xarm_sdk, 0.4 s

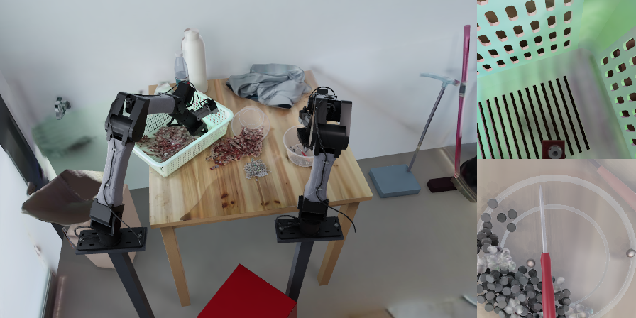R 308 -362 64, 18 4 -98, 18 -98 -1, 22. L 451 15 35, 22 -53 -82, -90 -43 4, 11. Camera -654 -44 1064, 68 -4 -73, -6 -100 0
right.set_servo_cartesian([308.4, -362.1, 64.4, -179.4, -10.4, 10.1])
right.set_gripper_position(205)
left.set_servo_cartesian([450.8, 15.1, 34.6, 177.5, -35.2, -63.2])
left.set_gripper_position(98)

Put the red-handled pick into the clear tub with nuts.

right.set_servo_cartesian([306.3, -362.7, 58.2, -179.4, -9.5, 9.5])
right.set_gripper_position(208)
left.set_servo_cartesian([460.0, 14.0, 30.5, 179.2, -37.1, -62.2])
left.set_gripper_position(237)
